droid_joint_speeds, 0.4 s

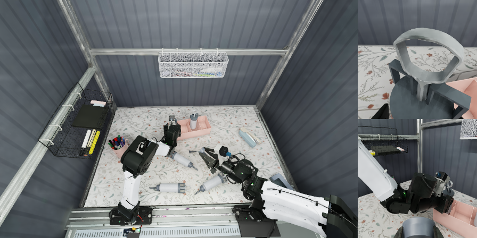R joints 52 50 18 35 1 0, 212 -47 259, 64 77 5, 77 -64 0, 31. L joints -30 119 59 41 -29 -10, 498 102 101, 96 -1 -29, 0 -100 2, 59. Camera -127 74 900, 64 -1 -77, -2 -100 0

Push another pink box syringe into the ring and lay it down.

[0.00, 0.00, 0.00, 0.00, 0.00, 0.00, 0.79, 0.02, 0.03, 0.06, -0.04, 0.02, 0.00, 0.36]
